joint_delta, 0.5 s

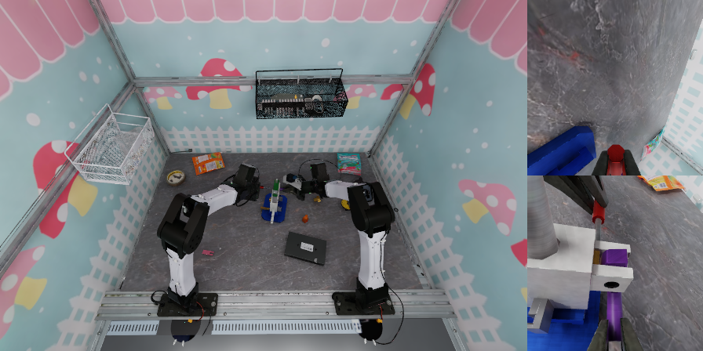R joints 14 124 77 1 -49 -53, 457 -60 52, 24 84 -48, 96 -16 21, 11. L joints -27 111 73 -8 3 -103, 453 67 77, 59 -36 -72, 74 -12 67, 11. Camera -125 46 876, 63 -1 -78, -1 -100 0

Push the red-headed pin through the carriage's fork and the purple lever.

R500500500500500500489 L494501512521497504489
